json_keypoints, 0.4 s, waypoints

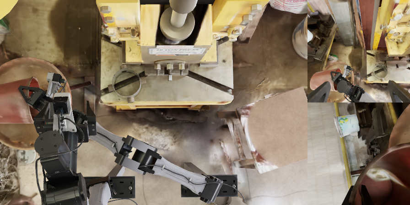R 359 472 97, 55 82 -14, -21 -3 -98, 12. L 270 233 470, 82 8 -57, 3 -100 -9, 92. Camera 208 35 1365, 8 -2 -100, -1 -100 2
{"right": {"points": [292.8, 373.4, 114.0, 362.0, 472.7, 112.4, 355.4, 471.6, 81.2]}, "left": {"points": [172.6, 224.0, 538.6, 272.0, 177.3, 464.7, 269.0, 288.8, 475.1]}}

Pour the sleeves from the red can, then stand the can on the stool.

{"right": {"points": [264.9, 347.1, 199.3, 339.6, 435.4, 166.0, 334.5, 430.5, 147.3]}, "left": {"points": [172.7, 224.0, 538.6, 272.2, 177.3, 464.7, 269.2, 288.8, 475.1]}}
